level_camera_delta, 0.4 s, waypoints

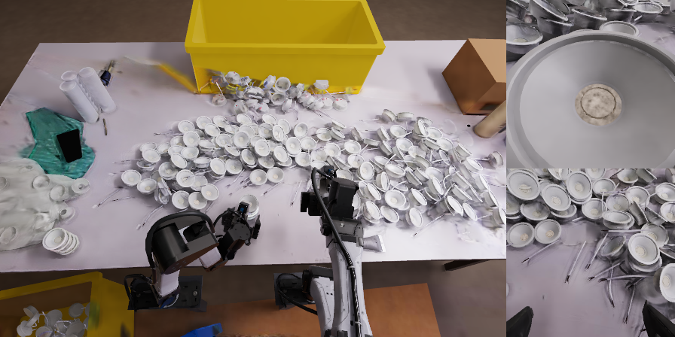R 217 762 359, -2 71 70, 100 0 2, 91. L -14 926 359, 31 44 85, 94 1 -34, 91. Camera 950, 1 86 51, 100 -1 0

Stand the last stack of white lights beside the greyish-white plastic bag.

R500500500500500500501 L511501514500503500501
